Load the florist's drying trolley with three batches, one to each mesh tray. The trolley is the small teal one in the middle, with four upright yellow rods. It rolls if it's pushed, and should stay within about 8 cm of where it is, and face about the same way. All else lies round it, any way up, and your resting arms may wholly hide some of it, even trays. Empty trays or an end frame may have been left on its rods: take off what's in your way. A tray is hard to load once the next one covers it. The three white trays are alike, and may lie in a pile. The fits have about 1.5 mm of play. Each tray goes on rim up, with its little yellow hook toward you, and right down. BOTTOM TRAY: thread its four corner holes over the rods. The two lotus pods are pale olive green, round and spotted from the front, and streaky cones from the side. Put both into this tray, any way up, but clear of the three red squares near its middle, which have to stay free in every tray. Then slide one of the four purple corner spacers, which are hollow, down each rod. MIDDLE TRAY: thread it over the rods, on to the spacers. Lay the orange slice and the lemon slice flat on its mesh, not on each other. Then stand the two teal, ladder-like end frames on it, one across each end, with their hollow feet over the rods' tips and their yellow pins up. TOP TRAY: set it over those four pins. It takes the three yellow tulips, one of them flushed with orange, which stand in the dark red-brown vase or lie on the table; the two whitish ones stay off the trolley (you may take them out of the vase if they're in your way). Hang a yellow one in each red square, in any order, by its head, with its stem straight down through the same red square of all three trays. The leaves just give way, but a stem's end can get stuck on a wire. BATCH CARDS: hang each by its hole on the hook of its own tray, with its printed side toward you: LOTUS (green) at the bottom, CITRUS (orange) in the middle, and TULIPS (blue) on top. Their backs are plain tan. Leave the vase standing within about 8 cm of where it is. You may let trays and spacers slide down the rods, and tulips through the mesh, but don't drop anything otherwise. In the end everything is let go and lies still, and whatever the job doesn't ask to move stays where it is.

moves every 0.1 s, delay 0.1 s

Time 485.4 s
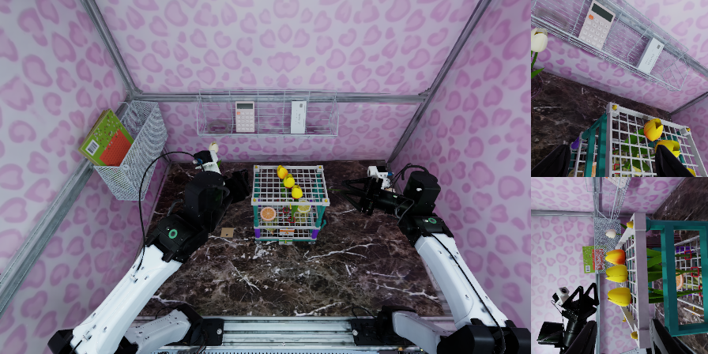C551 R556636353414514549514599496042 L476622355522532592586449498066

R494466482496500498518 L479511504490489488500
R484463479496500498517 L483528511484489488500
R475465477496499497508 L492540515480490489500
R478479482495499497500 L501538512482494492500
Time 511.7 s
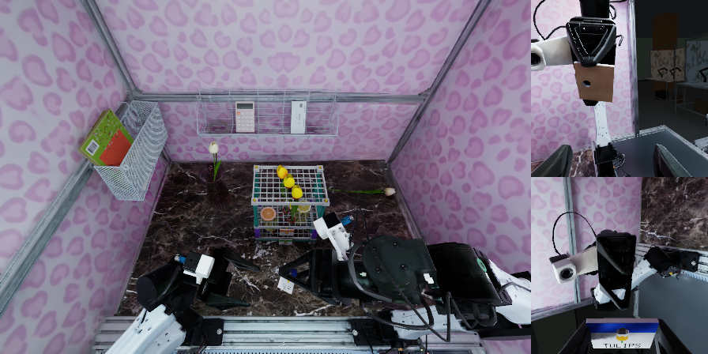C551 R510610284416550521550586499049 L495621283592474472473508404063

R529505524514511483500 L505541522495493514500
R532503526516511482500 L506541532492489512500
R528503526516511483500 L504538540490484510500
R522504527516511484500 L502535544490482509500
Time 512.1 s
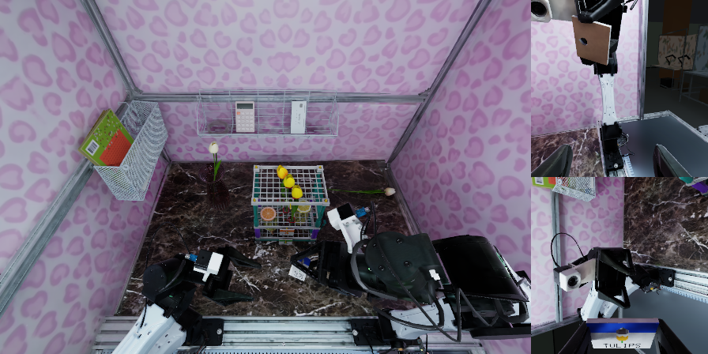C551 R517609289425557533561579502049 L495631288596484479479502402063

R516507522513509486500 L501527536492484507500
R509511524513508486500 L497528536492483507500
R504512527514509486500 L494530537491482507500
R503510523512507488500 L494525531492484505500
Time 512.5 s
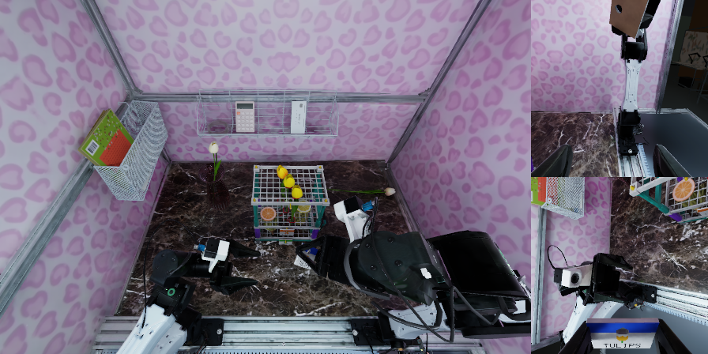C551 R519611294434561544570572505049 L495638298599491495494494400063

R500512524513508487500 L491528529491485505500
R500514526513508486500 L487531529490484505500
R500513525512508487500 L487529527492485504500
R500517527513508485500 L485531525491485504500
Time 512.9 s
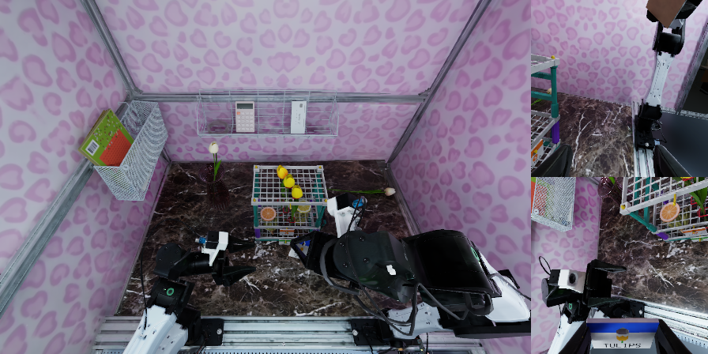C551 R518614300443563553577564507049 L492646307599495512511484402063

R499520528513508483500 L483533524490484504500
R500518525512507485500 L483527522492486503500
R499519527512507484500 L484526519493487503500
R499520529513508483500 L485524516494489502500
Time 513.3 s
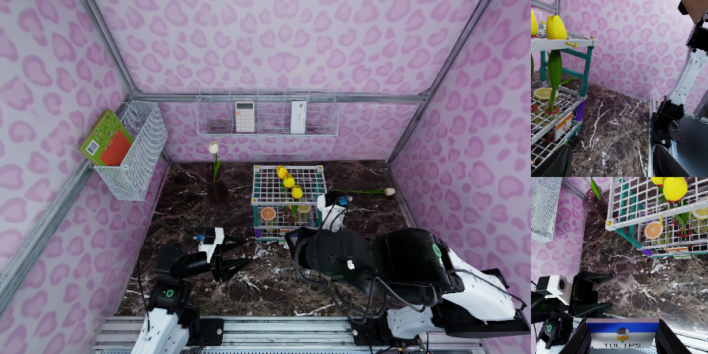C551 R516620306455565561585553507049 L486654314596500527526476406064

R500521534515508481500 L489518511496492502500
R500523535515508479500 L494511506498495501500
R501522535515508478500 L498504502
R503519534515508478500 L499503502
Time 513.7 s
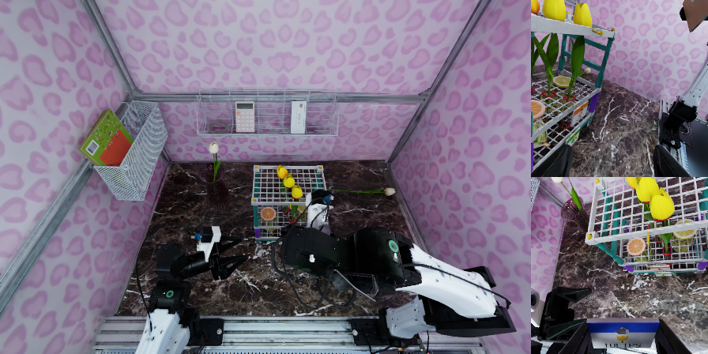C551 R515627314470565569593537505049 L483659317594502534533472410064

R504519533515508478500 L499504502
R506520532515507477500 L499504502
R507519531513506478500 L500503501
R506517530512505479500
